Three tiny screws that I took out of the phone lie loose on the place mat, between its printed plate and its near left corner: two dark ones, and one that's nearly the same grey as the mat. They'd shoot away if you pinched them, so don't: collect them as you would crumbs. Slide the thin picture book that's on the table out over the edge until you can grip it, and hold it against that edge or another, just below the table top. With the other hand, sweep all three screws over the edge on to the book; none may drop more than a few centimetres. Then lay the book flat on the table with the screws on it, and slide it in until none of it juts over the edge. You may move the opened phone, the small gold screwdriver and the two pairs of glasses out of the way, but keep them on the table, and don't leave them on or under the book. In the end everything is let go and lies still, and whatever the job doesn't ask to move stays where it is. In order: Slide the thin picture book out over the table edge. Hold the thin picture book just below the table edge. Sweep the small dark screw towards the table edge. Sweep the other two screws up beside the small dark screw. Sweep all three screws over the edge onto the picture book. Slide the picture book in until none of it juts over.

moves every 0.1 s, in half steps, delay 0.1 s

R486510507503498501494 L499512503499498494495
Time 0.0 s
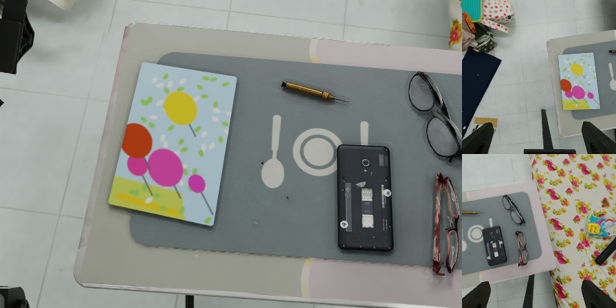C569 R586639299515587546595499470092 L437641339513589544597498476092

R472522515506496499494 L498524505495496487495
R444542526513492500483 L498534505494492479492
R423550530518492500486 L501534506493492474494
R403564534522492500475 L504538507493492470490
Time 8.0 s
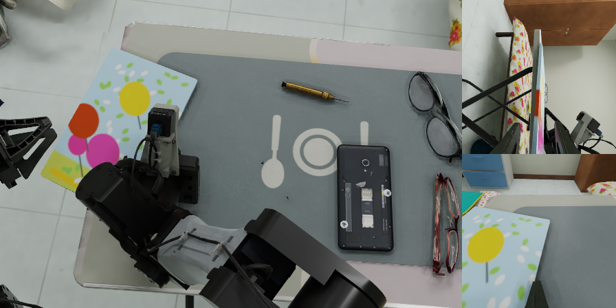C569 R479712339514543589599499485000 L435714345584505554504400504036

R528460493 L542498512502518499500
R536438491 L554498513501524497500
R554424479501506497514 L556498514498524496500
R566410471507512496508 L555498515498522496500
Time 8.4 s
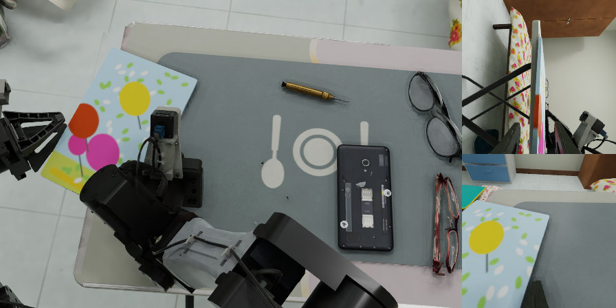C569 R480711336511547587599497489002 L441714347589505545505400502036

R558416477511514499505 L539496511499516498500
R565436469513520498508 L530498507498512496500
R578456455512526496511 L526498507496510497500
R587462442512528494506 L526498507498512496500
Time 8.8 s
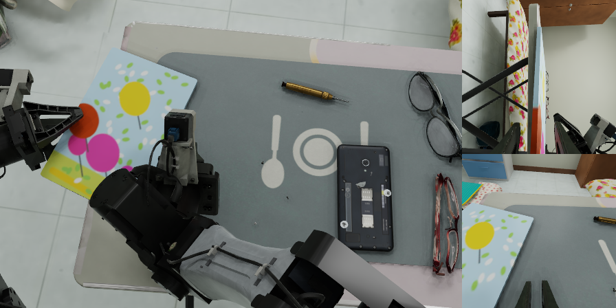C569 R487705331514550586599494487015 L447714348593505537505400502036

R568454465515526499500 L521498505499510498500
R568450465518526500512 L514498502499506498500
R576452459519528497512 L509496500
R584456445518530495506 L508498498
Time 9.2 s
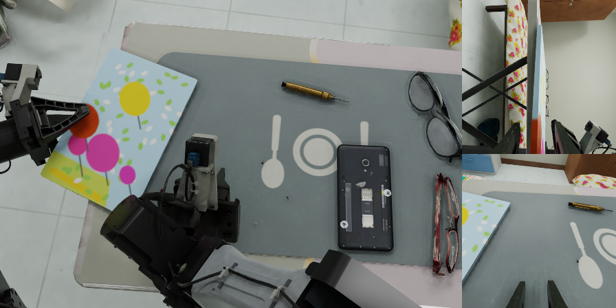C569 R496706320523552582597488480029 L449714349594505534505400502036

R564452467521526501500 L508498498
R562452468523526502513 L508498498
R571454459522526500513 L506498499
R581458447521528496506 L503498501
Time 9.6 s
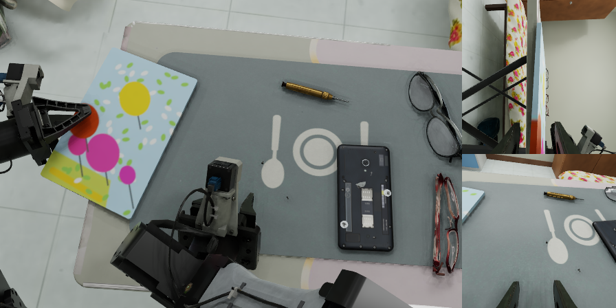C569 R505706312533552579595483472041 L450714349594505533505400502036

R559454470524522503500
R555454472528522506500 L500498500502500499464
R563456461525522501500 L502498499502500499464
R573460449523524497500 L502498499501500497488
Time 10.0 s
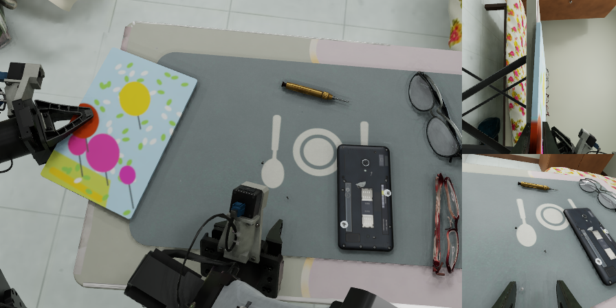C569 R512706304541551576591479465041 L450714349594504533504400501008

R551460472527518504500 L502506499
R547462474529518508500 L501506497
R556462465525518505500 L501506497
R553466464524516503500 L501506497
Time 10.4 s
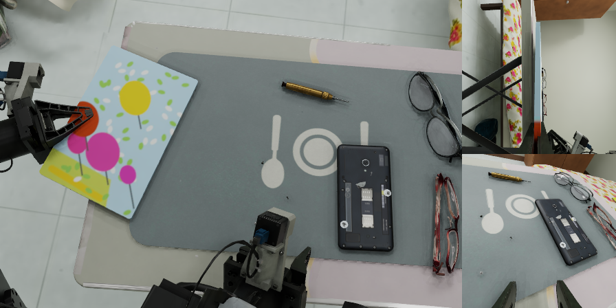C569 R521705295550549572586473458041 L450713350594503533503400500005

R544470473526514507500 L501506497
R537474476524512508500 L501506497
R528478488520508508500 L501492497
R515482499518504509500 L501480497
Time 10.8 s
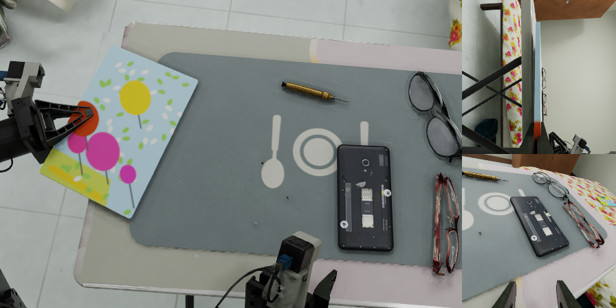C569 R528703289556545570583473450041 L450713350594502533502400501005

R503486514514502506500 L499470498
R498490521513500503500 L499462503501500506496
R493492526512498501500 L496460506503500505496
R492492524512496501500 L496462506
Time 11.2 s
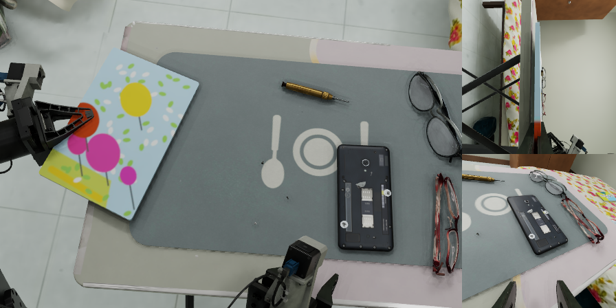C569 R528704288556545569582477448041 L450712349594504533503400504005

R493488526511496499500 L498468505505500502496
R492488529512498496500 L496472506507500501496
R491488531511498495500 L496472506509500500496
R491488531512498496500 L496472506510500502496
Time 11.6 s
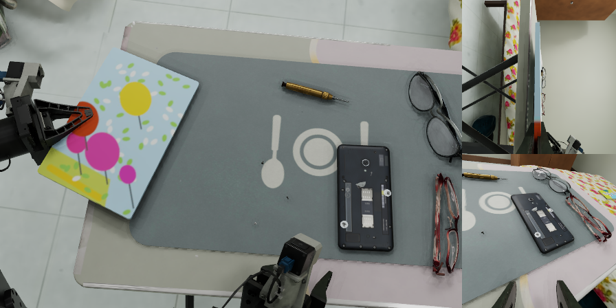C569 R526706290556546569582478448041 L450711348594506533504400506005

R492486529512496496500 L497472508512500501496
R496482527512496496500 L496476509512500501496
R498480523512496496500 L496484506508500498496
R500478522512496496500 L498490505
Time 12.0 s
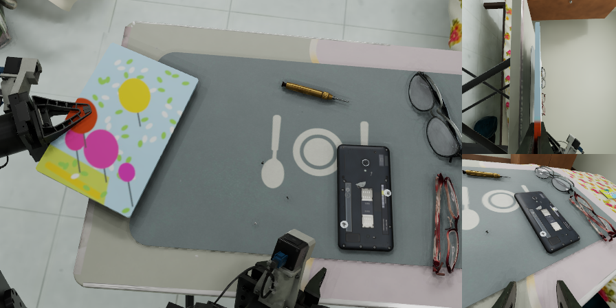C569 R525707291556546569582478448041 L450709349594506533505400503005

R500478522513496498500 L498490505
R500478522514496497500 L498490505
R502478521513498495500 L499492503
R502478517512496496500 L499492503
